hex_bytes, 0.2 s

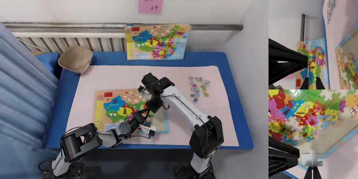R 97 781 286, -1 100 0, 71 0 71, 4. L 62 800 276, 71 0 70, -1 100 1, 12. Camera 904, -2 89 45, 100 2 0

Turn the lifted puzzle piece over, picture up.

7FB7DF802800800800FFF800800800800800800E1E
